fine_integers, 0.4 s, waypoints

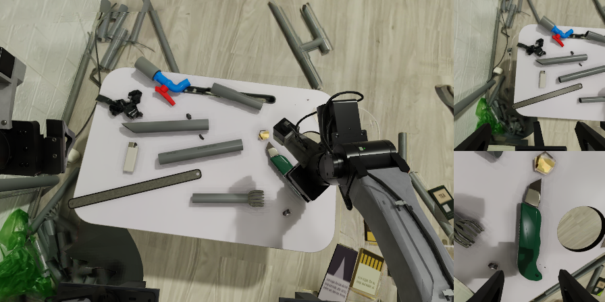R 295 -157 79, 12 14 -98, 71 -70 -1, 60. L 274 273 301, 43 0 -90, 1 -100 1, 92. Camera 153 -6 759, 25 1 -97, 7 -100 0
29451,-15746,7927,-28117,-11813,-2584,5992,27440,27280,30089,30622,137,6850,9200

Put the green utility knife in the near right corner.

29650,-15375,7324,-28198,-11625,-2664,5995,27439,27280,30089,30621,137,6850,9200
